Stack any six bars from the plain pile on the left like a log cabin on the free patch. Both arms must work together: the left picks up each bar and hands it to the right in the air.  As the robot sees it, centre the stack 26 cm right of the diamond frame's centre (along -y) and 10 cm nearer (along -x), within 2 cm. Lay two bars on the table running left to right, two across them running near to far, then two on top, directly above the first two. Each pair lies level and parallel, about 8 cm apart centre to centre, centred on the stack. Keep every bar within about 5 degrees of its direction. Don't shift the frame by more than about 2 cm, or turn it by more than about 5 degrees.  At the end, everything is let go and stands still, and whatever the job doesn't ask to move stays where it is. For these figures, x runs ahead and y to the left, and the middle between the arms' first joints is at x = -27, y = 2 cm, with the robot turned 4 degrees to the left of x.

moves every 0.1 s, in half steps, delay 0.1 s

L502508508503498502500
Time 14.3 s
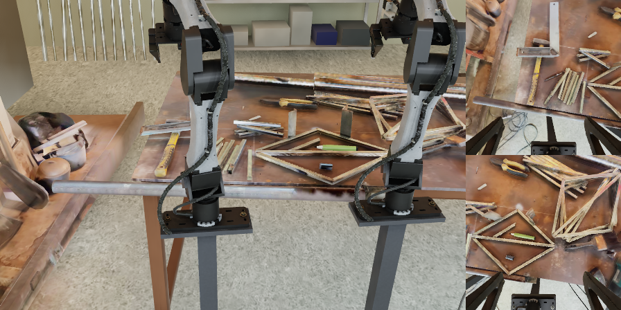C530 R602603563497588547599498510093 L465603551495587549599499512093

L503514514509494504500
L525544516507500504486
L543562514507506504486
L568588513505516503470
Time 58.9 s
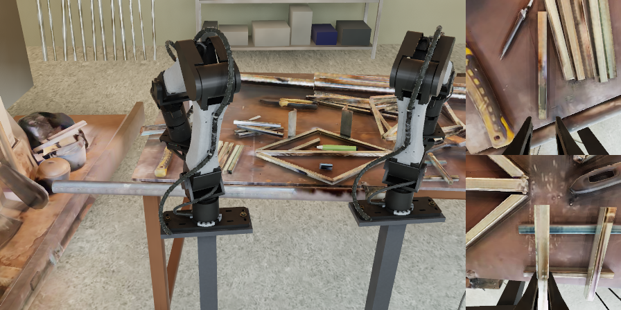C530 R621668538500599515600500502012 L470669539516594530590499456028

R511526517508500495490 L494530532508498503500
R511532517506500494490 L497538527508500503500
R507534512504500498490 L502538516504500501500
R505530510 L503534509
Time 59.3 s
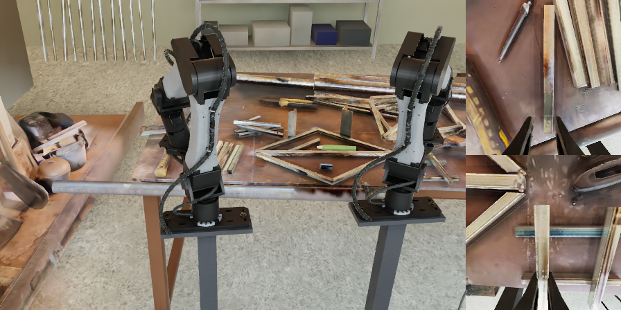C530 R621672538500599516600500502012 L469675541515594530590500456028

R505518508501500498490 L504520505500500500500
R504510505 L507508500498500499500
R505504508 L505500503
R503502507 L505500503
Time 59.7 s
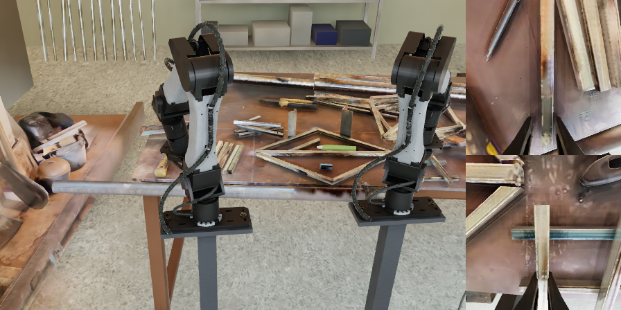C530 R621675538499599515600500502012 L470679541516594530590499455028

R505502508501500498536 L506500502498500499472
R505500508501500498536 L505500503498500499472
R505500508501500498525 L507500500498500499490
R505500508 L507500500499498497490
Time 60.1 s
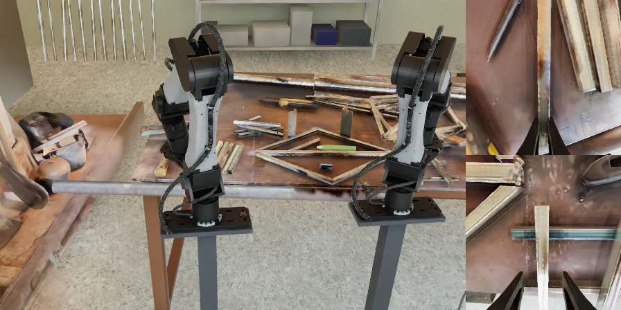C530 R621675538499599515600500502046 L469679541515594530589500455011

R505500508 L506500499499498497490
R503500507
R502488504 L503486495
R502476501500502500500 L504472491497500498490
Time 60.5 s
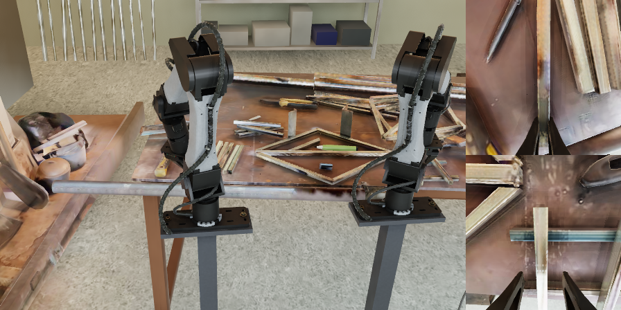C530 R621675538499599515600500502046 L470679541515594530590499456011

R490448493497506505500 L512436477493498493490
R479422489495510511500 L520402470489496488490
R438400493499526531500 L562380481485494476490
R399394494502540549500 L607376486476494463490
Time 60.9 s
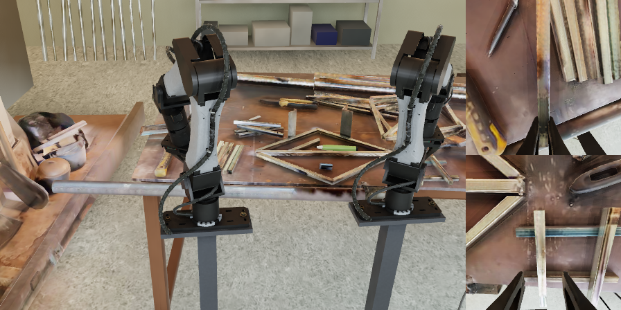C530 R622670539499599515600501500046 L471673539517595526590495456011

R374400504506550561500 L651398498471498453490
R369408510510556566500 L665414507471500450490
R372416524514558566500 L669434519472500448490
R378416537520560565500 L668440531474500448490
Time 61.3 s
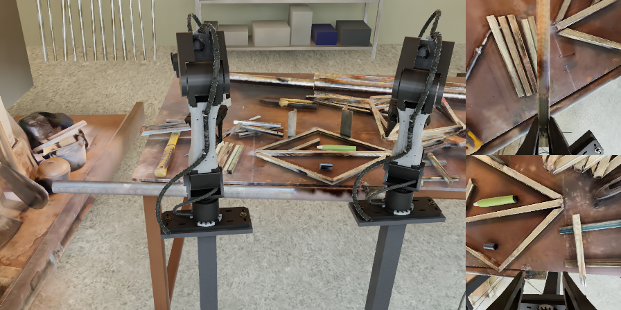C530 R605653543480595526595525481046 L493655541535592514585475453011

R383418548522564562500 L671442535477502447490
R388418558526566560500 L676442538480504446490
R388420563528566563500 L675444535481504449490
R386428565530566567500 L672446536479506451490
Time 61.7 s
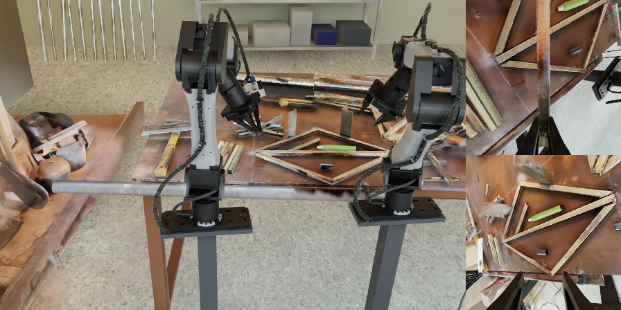C530 R586641548465583544578552464046 L520650545555584498574450454011

R381440561527556561500 L651450532486502462490
R379444565528548556500 L631452526491502473490
R401478564521532537500 L588454507498500484490
R425510564514520519500 L555452500502500489490
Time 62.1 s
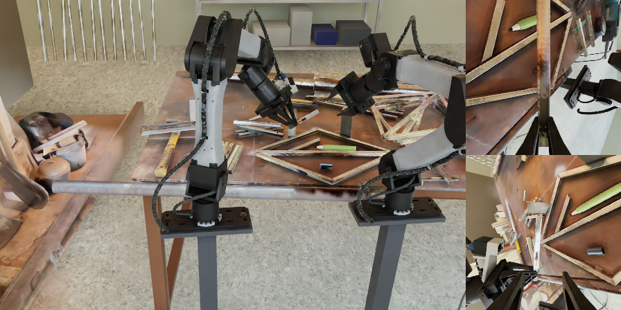C530 R563635552451566557556574462046 L543647547565575487564437456011

R460528550507512504500 L528462501505500492490
R475530531503506499500 L516468505508502491490
R488510518507504500500 L508468510511502490490
R496490514511504502500 L508468510511502490490
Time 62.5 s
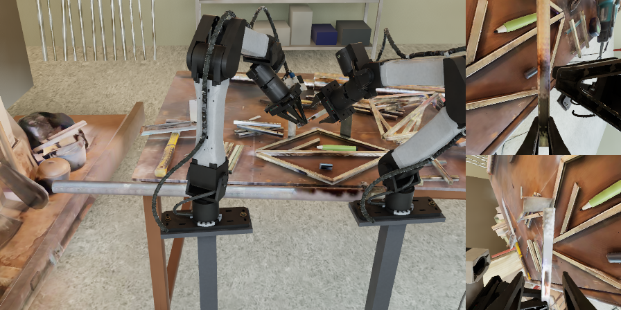C530 R555643556452569555554572456046 L548646546565574485564436457011

R499484516511504502500 L508468510511502490490
R500488514511504502500 L508468510511502490490
R501488513509504501500 L508468510511502490490
R501488513509504501500 L508470510510502492490
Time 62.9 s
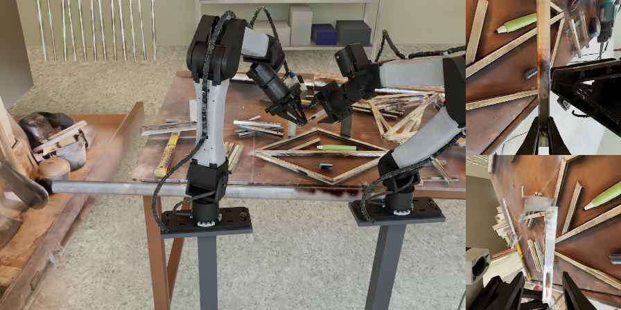C530 R555643557452568556553573457046 L548646546565574485564436457011

R502492508507504500500 L506474509508502491490
R501494506 L504484505506502494490
L502496501
hold
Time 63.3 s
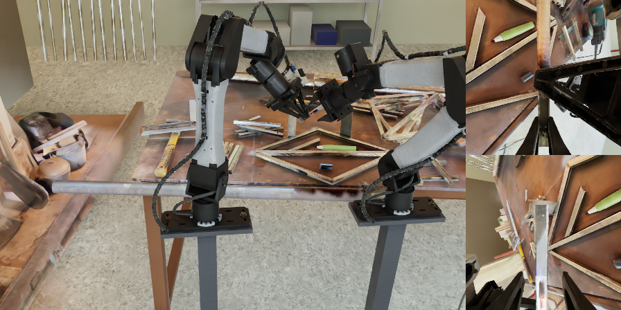C530 R555642558453566559552574459046 L549642547568572488561435455011

hold
hold
hold
hold
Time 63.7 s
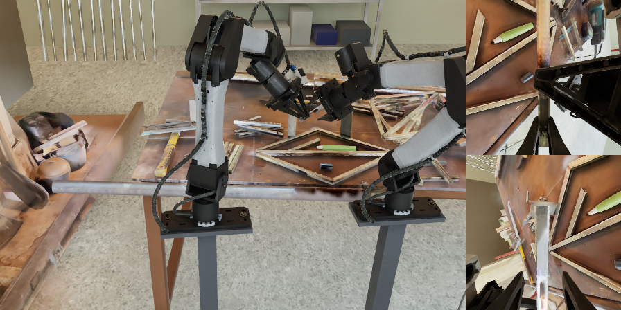C530 R555641558453565560552575459046 L549642547568572488560435454012

R500500500499500502488
R502498501499500502488
R502498501499500502460
R502498501499500502466
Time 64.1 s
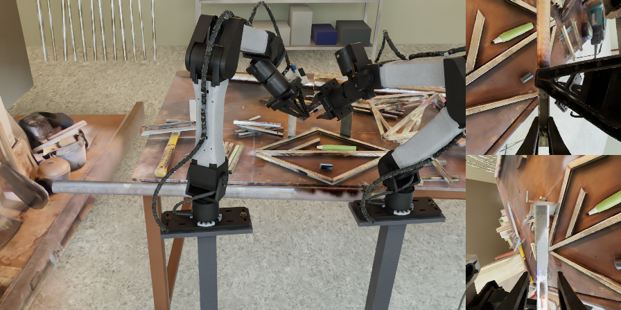C530 R555641558453565560552575459035 L549642547568572488560435454012

R500498500499498502488
R501500498498498499490
R501500498498498499490
R501500498498498499490
L500502500499500502526
L500502500499500502526
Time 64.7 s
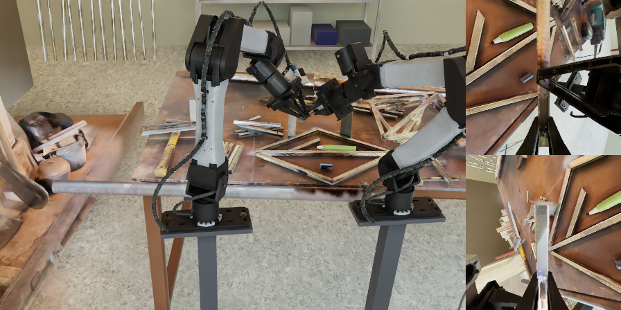C530 R555641558453565559552575459011 L549642547568572488560435454014

L498502499499500502520
L497502501
R498494503
R498494503
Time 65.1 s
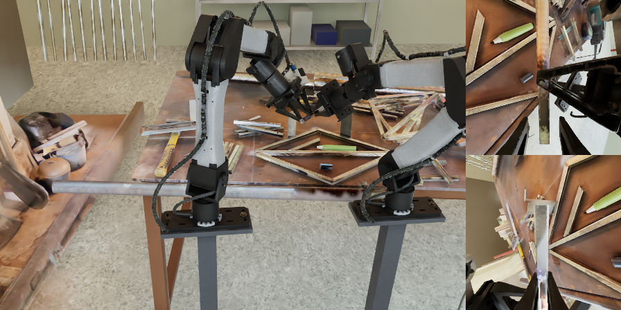C530 R555642558453566558553574458011 L549642547568572488560435453036

R498492503 L492492505
R498492503 L483482508
R509504494498498499490 L451478523499498509500
R521518483493492496490 L421484534498498518500
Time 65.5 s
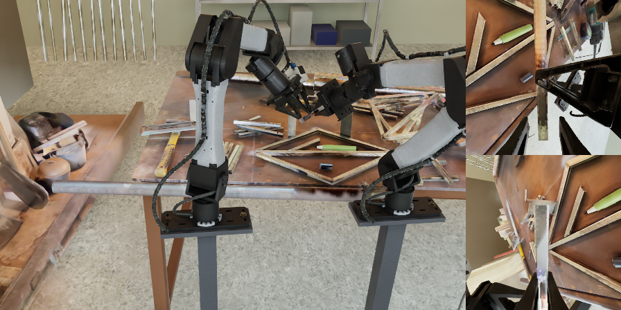C530 R555642558452566558553574459011 L548639548568572489560436453036

R558534473482502491490 L379514555501488539500
R588546464473512487490 L349544564505480558500
R618552458459528478490 L338568573510472566487
R635554454449538472490 L340574585513468568487
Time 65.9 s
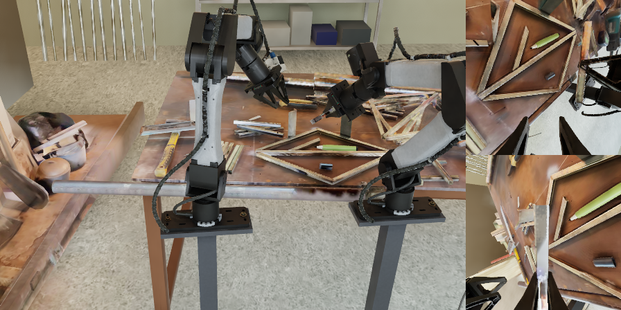C530 R565644557459571557552570451011 L531638559557582498573448456033

R639544455443544470490 L346580591514464566481
R643534460446546470490 L347582596517462566488
R643536460444546468490 L355588594517462561490
R644540458441548469490 L360594590516462560500
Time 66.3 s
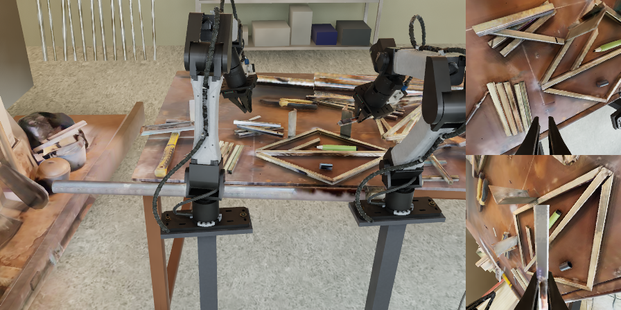C530 R585646555479584549545553428011 L511647570533594510590472466012

R644538458443550470490 L389604571510470547500
R646534459443552470490 L413606553505476537500
R644534465450550470490 L447588530500484522500
R641536475453548469490 L470570516498490511500
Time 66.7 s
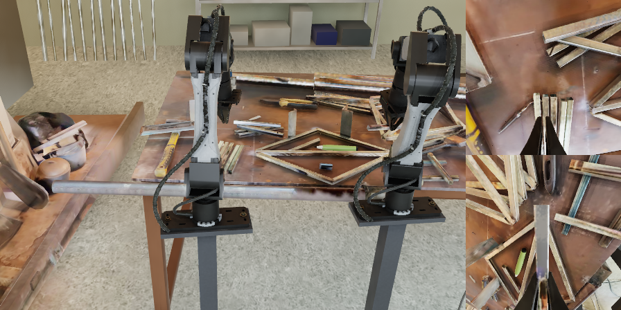C530 R611652553504597524523522405011 L493663581508598518597496477006

R621548479461536475490 L483544504496492507500
R603554481470528480490 L485532493492492505500
R560552474478518490490 L485524490492492505500
R526546474485510497490 L488522490492492505500
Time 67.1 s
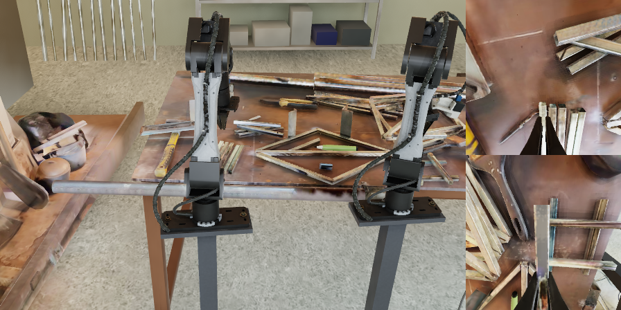C530 R630660552515599504505504400011 L492667583506598518598498478006

R505530477488504500490 L488522490492492505500
R499524476488502500490 L488522490492492505500
R496522473487502501490 L488522490492492505500
R497520472487502501490 L488522490492492505500
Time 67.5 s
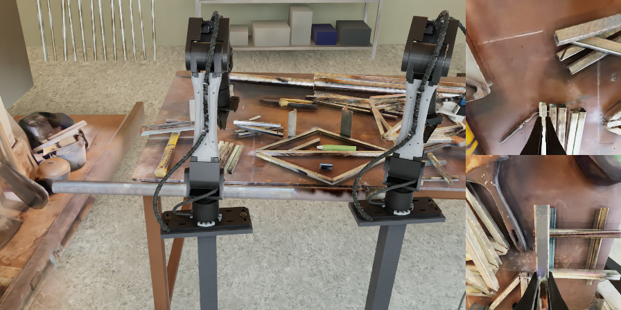C530 R632662553516599503502503400011 L492667583506598518598498478006

R495520471487502501490 L489518491495494504500
R495520471487502501490 L491512492496496502500
R496516473488502500490 L494506494
R498510482491502499490 L496502499
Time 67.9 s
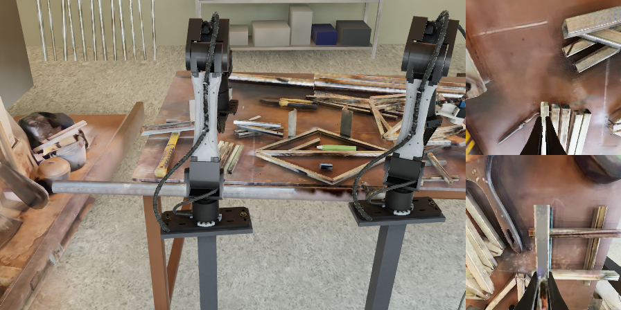C530 R632664551516599501502501400011 L491670582504599516598499481006

R500504488
R499502494
R499500494
R498500496
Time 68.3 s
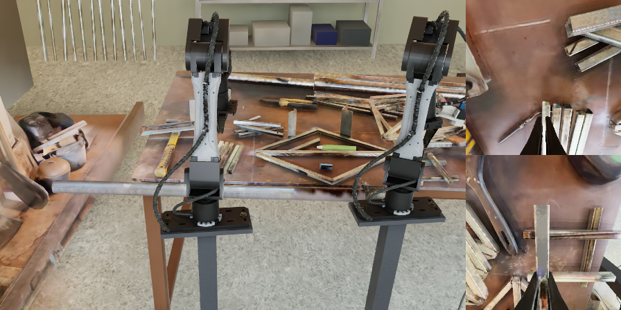C530 R632665550517599499502499400011 L491670581504599515598499481006

hold
hold
hold
hold
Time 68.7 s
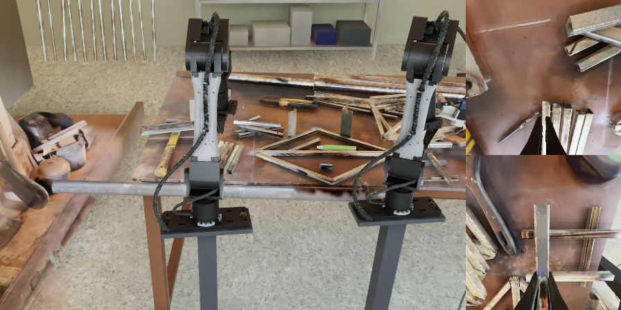C530 R632665550517599498502498400012 L491670581504599515598499481006

hold
R502508511504500501490 L505506515503502499500
R503516521508502498490 L508514529507504500500
R503528521508500498490 L510530540507506500500
R503534521508500498490 L513538546507506500500
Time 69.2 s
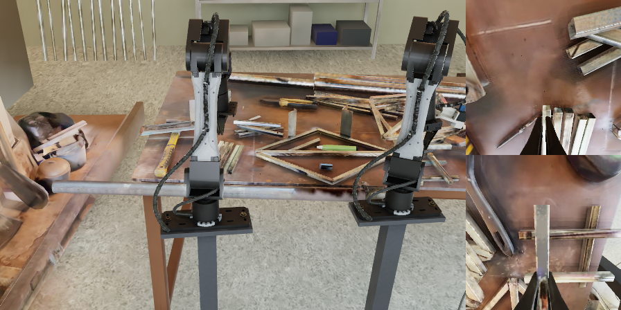C530 R632666549516599497501497400012 L491671582504599515598499481006

R504532517506498499490 L512534536506506502500
R503528514 L509526527506504502500
R501516510506498499490 L506506516507504500500
R498508506503498499490 L506500509506504499500
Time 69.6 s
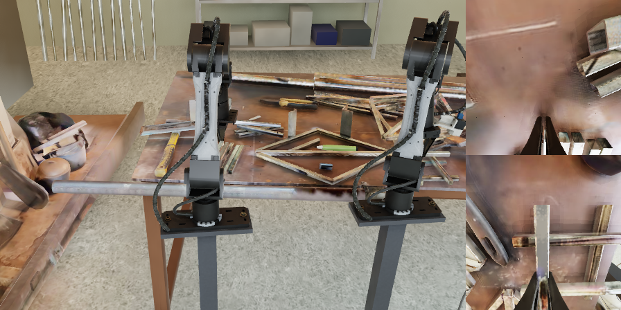C530 R632672549516599497501496400012 L491679586504599515598499481006

R501500510 L504500491
R501498510 L500500481503506499500
R501498510503498499530 L498500466502506501500
R502498511504498501530 L497498450
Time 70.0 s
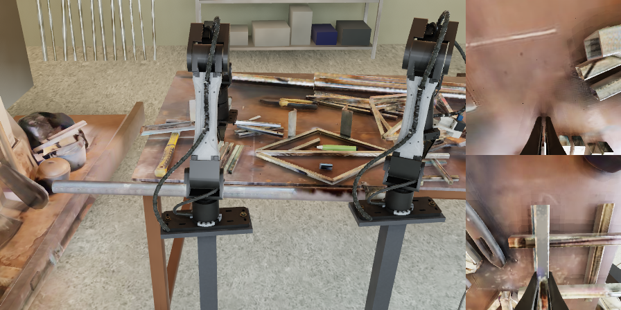C530 R631672549516599496501496400015 L491679586504598519598500481006

R501498510503498499528 L494500436494504501500
R498498506502498501507 L491500432492504502500
R492484497498498503500 L491500437489502502500
R488472490494498506500 L492502440484502502500
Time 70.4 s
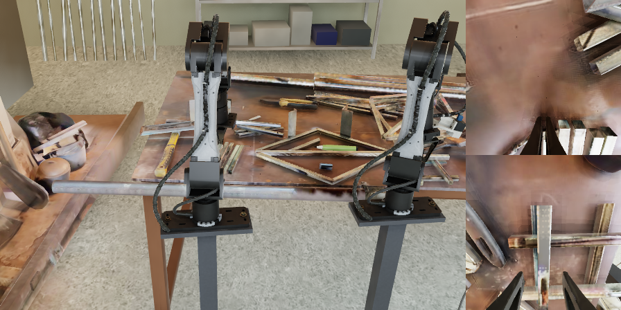C530 R631672548516599496501496400046 L490679580504598520598500480006

R476438494499494509500 L497486450486502500500
R465406503506488513500 L499470457486504500500
R428390515530472520500 L497444443497506498506
R397388519547456526500 L494418436512508496506
